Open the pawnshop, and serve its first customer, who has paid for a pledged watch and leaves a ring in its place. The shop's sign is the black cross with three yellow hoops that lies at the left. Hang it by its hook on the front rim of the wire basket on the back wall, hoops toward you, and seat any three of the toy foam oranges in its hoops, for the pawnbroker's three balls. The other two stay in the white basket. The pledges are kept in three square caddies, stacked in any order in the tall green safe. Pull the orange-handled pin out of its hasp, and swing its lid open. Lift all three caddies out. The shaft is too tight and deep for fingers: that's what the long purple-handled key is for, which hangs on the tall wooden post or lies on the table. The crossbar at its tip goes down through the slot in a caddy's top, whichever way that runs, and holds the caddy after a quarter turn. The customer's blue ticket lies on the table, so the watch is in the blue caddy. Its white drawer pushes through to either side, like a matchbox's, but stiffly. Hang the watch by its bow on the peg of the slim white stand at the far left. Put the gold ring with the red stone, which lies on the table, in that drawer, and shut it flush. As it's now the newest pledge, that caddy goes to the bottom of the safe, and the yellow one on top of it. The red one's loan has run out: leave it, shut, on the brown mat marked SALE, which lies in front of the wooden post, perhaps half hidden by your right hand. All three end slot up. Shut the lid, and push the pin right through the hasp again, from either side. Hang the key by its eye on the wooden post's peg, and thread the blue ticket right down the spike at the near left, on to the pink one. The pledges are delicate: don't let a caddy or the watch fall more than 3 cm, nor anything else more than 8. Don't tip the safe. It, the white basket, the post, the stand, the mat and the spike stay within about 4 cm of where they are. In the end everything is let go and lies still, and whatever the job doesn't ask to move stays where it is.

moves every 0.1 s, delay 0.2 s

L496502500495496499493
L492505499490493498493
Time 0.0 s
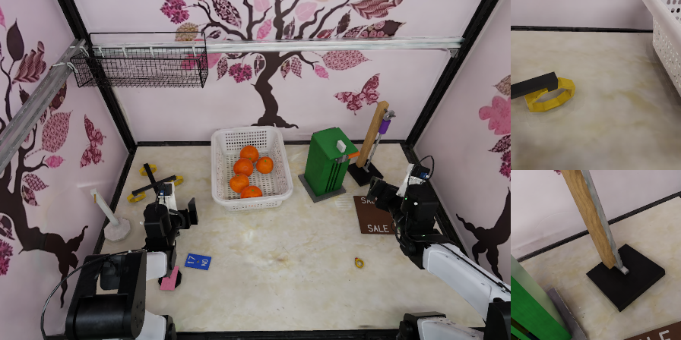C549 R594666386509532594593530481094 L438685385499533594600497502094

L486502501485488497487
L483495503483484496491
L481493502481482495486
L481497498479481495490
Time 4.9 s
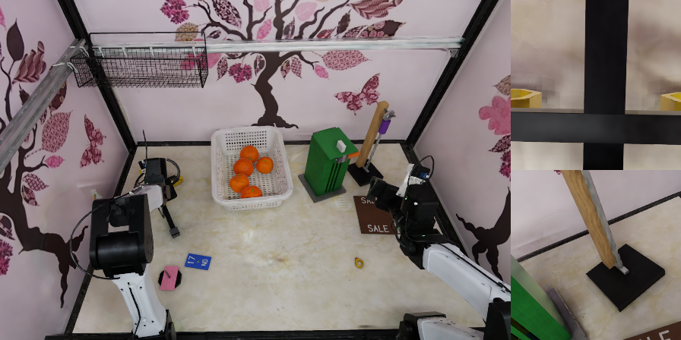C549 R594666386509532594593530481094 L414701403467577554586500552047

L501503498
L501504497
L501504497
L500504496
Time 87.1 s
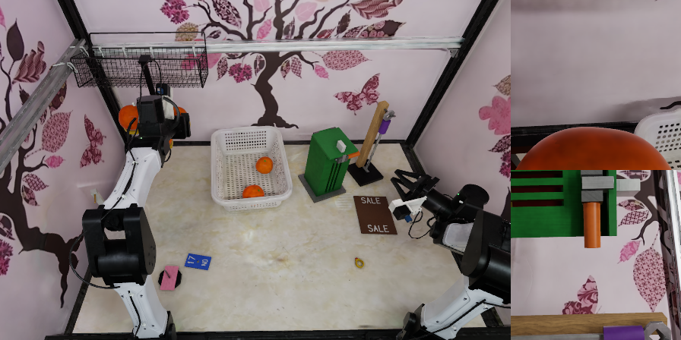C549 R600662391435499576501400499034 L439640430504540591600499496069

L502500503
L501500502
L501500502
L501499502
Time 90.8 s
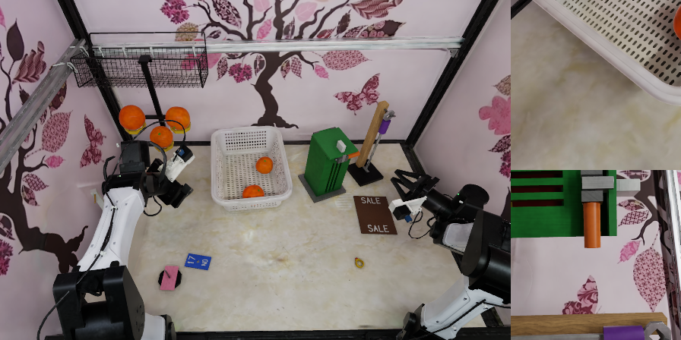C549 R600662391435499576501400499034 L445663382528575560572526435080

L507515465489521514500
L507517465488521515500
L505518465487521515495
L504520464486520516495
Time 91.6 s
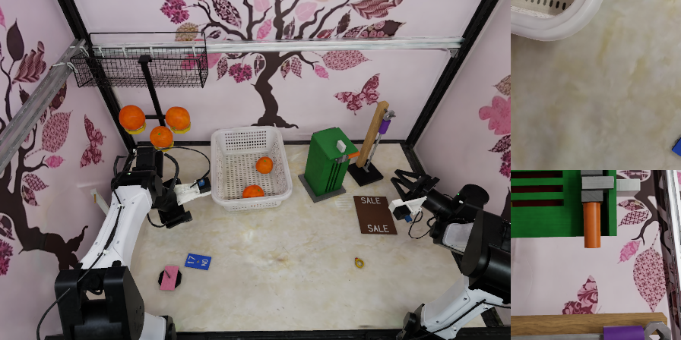C549 R600662391435499576501400499034 L450673367523591534532526409071

L501526460483519516495
L501525460483518516495
L498518467486513512500
L497515469487511511500
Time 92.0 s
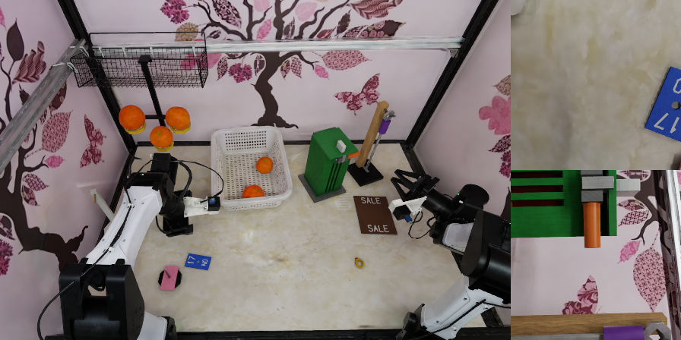C549 R600662391435499576501400499034 L453680359515597521510520402067

L496513472488510510500
L498513471488510509500
L497512473488508508500
L496509475489507507495
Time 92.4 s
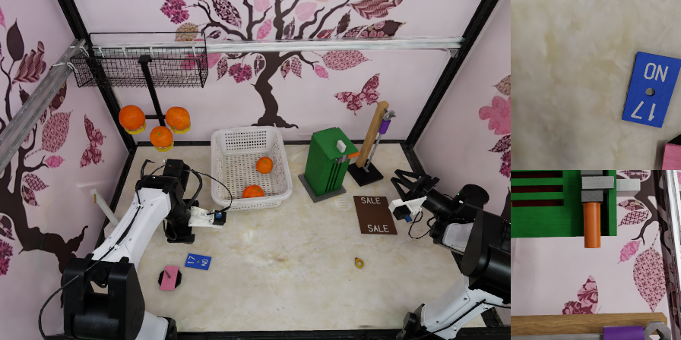C549 R600662391435499576501400499034 L453684355508599514497514401067

L497508477490506506495
L498508476490506506500
L498508476489505505500
L498508476489505505500
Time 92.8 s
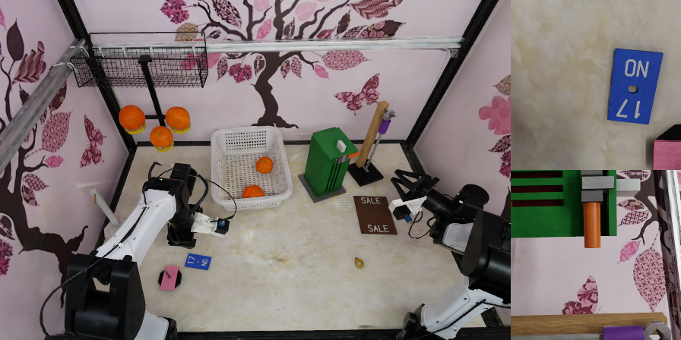C549 R600662391435499576501400499034 L454686352504599510490511401063

L496506478490504505500
L496504479491503504500
L495502481492501503500
L495501482492501502500
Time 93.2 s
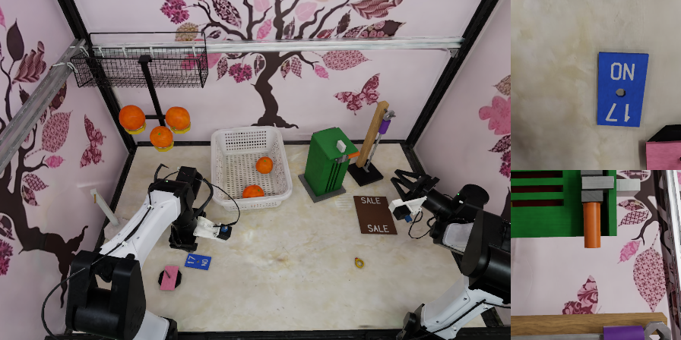C549 R600662391435499576501400499034 L455687351501600508485508401063

L495501482492500502500
L496501482492500502500
L496501484493500502500
L497501488495500501500
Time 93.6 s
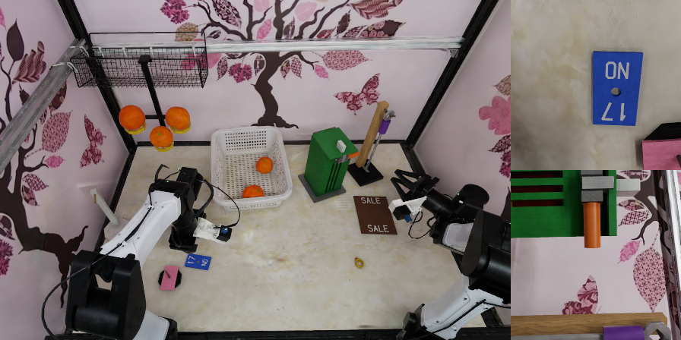C549 R600662391435499576501400499034 L454688349500600505485505401063

L498500492497500501500
L499500496
hold
hold
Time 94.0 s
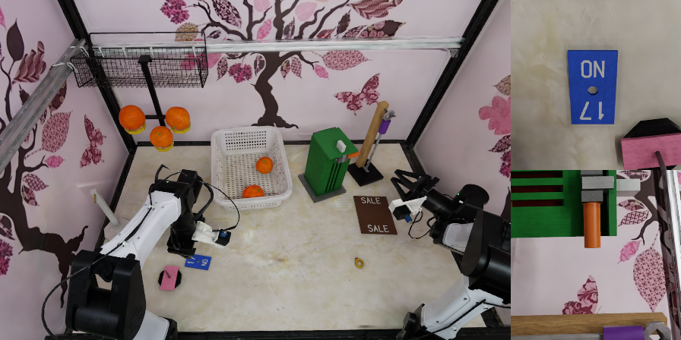C549 R600662391435499576501400499034 L453688346499600500485500401063

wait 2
L501511504
L501522507503500499500
L501535510504500499500
L502540514505500499500
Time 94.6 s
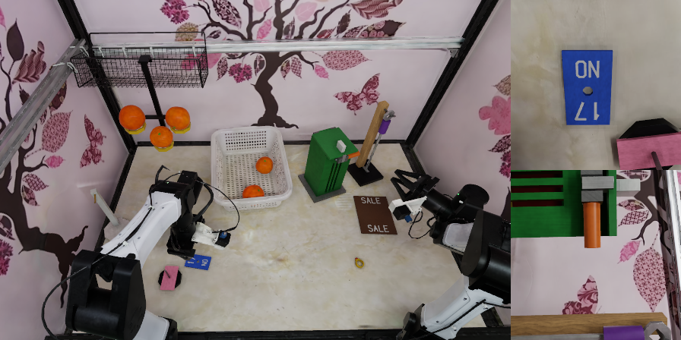C549 R600662391435499576501400499034 L453691345499600499485499401063

L502537517505500499500
L502531517505500499500
L502525515505500499500
L502521512504500499500
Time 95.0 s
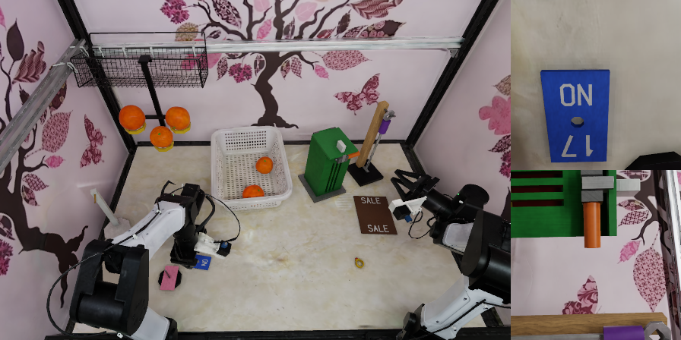C549 R600662391435499576501400499034 L453703345499600499485498401063

L501516510504500499500
L501513509503500499500
L501512508
L501512506
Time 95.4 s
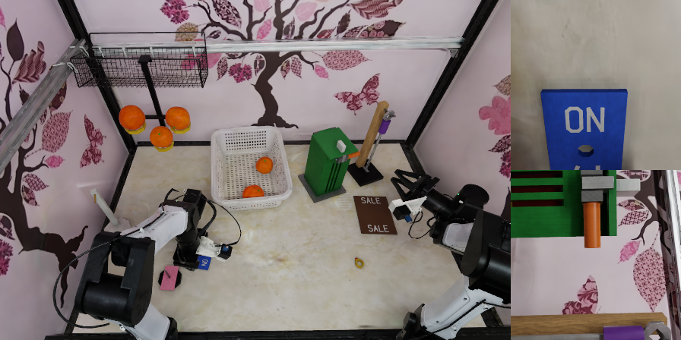C549 R600662391435499576501400499034 L453708346499600500485500401063

L501512505
L501512504
L501512505501500499500
L501510504
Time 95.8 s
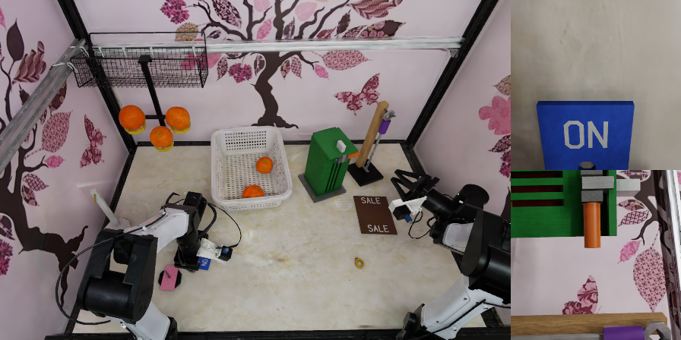C549 R600662391435499576501400499034 L453711346499600501485501401063

L501507505
L501504505
L501503505
L501503504
